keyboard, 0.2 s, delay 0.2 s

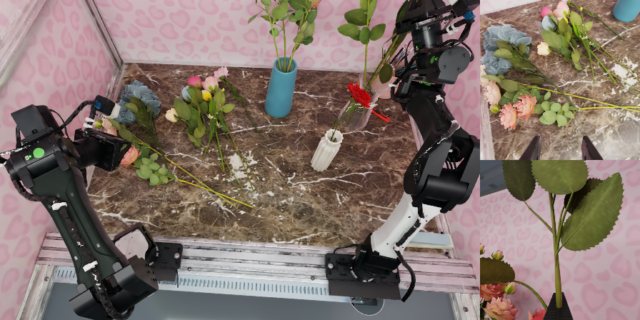R 385 380 618, -30 -63 71, 93 -4 35, 0. L -285 591 349, 28 72 64, 92 0 -40, 36. Camera 871, 0 89 46, 100 0 0

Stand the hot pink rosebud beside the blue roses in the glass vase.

R> d2 f39 w12 k3
